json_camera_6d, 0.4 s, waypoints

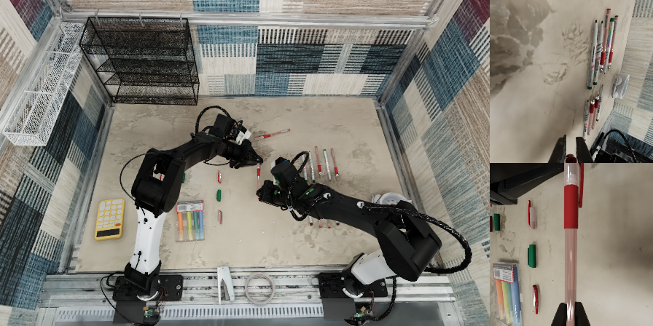R 52 98 983, -54 4 84, 81 31 51, 8. L 47 -7 1056, 83 30 48, 56 -44 -70, 9. Camera 980, 1 -51 -86
{"right": {"position": [0.052, 0.098, 0.983], "rotation": [0.238, -0.951, 0.198, 0.806, 0.307, 0.506], "gripper": 0.008}, "left": {"position": [0.047, -0.007, 1.056], "rotation": [-0.002, -0.846, 0.533, 0.564, -0.441, -0.698], "gripper": 0.009}}

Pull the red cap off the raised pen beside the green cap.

{"right": {"position": [0.053, 0.122, 0.966], "rotation": [0.183, -0.941, 0.285, 0.799, 0.311, 0.515], "gripper": 0.000}, "left": {"position": [0.047, -0.035, 1.066], "rotation": [-0.080, -0.876, 0.476, 0.552, -0.436, -0.710], "gripper": 0.000}}
